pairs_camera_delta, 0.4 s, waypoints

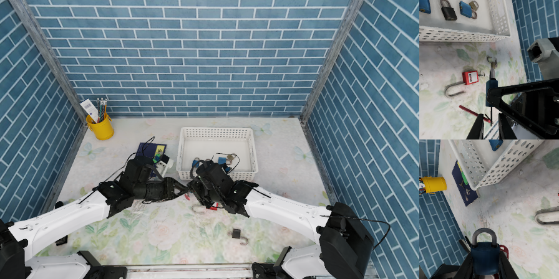R -59 166 787, -56 7 82, 51 81 28, 30. L -89 172 768, 77 15 62, 63 -33 -71, 18. Camera 868, 1 -64 -77

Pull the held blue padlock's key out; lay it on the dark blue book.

R: position x=+0 y=+0 z=+0 grip=-30 | L: position x=+5 y=+3 z=+1 rotation rx=-0.9 ry=+0.6 rz=+0.8 grip=-18
